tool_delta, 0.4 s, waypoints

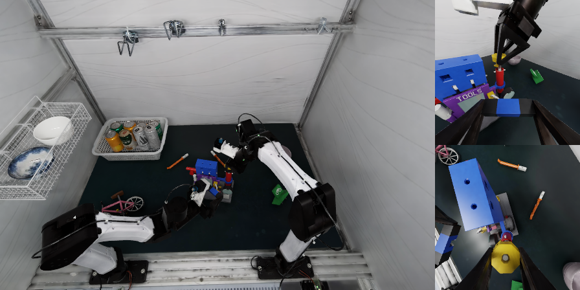R 45 688 474, -45 87 21, 45 2 89, 38. L -21 715 370, 70 19 69, 71 -4 -70, 71. Camera 879, 0 76 65, 100 1 0

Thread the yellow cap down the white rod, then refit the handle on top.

R501502496498503500496 L500500500500500500489
